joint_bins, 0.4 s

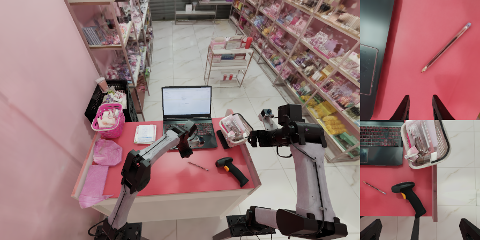R joints -12 76 98 -84 -7 -11, 274 -347 326, 48 2 -87, 1 -100 -2, 95. L joints -42 131 119 -67 7 31, 347 -36 98, 5 -20 -98, -96 -26 0, 30. Camera -81 24 901, 65 -4 -76, -6 -100 -1

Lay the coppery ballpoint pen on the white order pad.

128 128 128 128 128 128 255 128 127 126 129 128 129 83
